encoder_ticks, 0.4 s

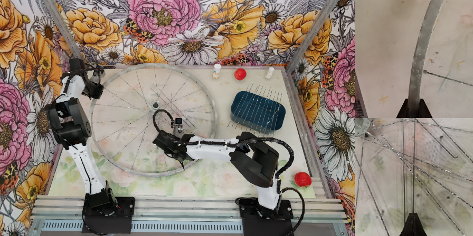R joints 63 114 73 -26 28 58, 269 47 46, 58 8 -81, 1 -100 -8, 1. L joints 16 127 105 -45 9 34, 507 431 82, 42 -4 -91, -30 -95 -10, 12. Camera -124 29 928, 51 1 -86, 2 -100 -1
2765,3348,2875,1752,2372,2711,1,2234,3494,3240,1539,2148,2432,12

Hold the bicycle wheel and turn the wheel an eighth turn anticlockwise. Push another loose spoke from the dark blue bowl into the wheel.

2767,3363,2875,1763,2374,2715,0,2234,3493,3240,1539,2148,2432,8
